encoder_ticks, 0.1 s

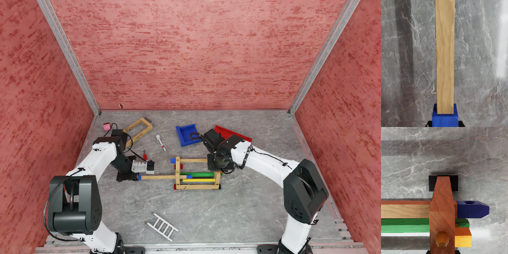R joints 39 106 82 -54 9 38, 321 -80 99, 26 0 -97, 1 -100 0, 16. L joints 1 94 65 -61 15 90, 281 266 88, 0 -26 -97, -100 -1 1, 17. Camera -101 51 885, 63 -2 -77, -1 -100 1
2490,3255,2980,1439,2150,2475,16,2059,3113,2787,1351,2222,3076,17

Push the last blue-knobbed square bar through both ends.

2490,3255,2980,1439,2150,2475,0,2040,3113,2787,1358,2223,3055,0
